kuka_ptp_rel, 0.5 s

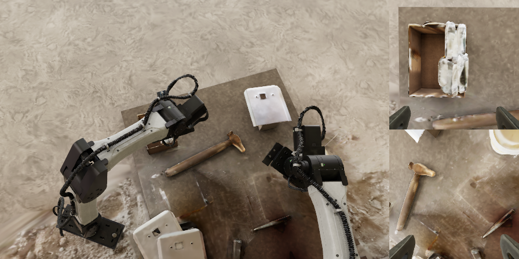R joints 21 93 94 -73 -2 38, 330 -190 228, 27 14 -95, -27 -94 -21, 92. L joints -30 108 92 -65 -22 -66, 369 179 150, 32 25 -91, 61 -79 0, 92. Camera -4 0 1064, 39 10 -91, 32 -95 4

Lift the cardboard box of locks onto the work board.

R: GRIP(92.7)
L: PTP_REL {A1 -0.08, A2 -0.01, A3 0.09, A4 -0.25, A5 -0.04, A6 -0.10}
L: GRIP(92.6)
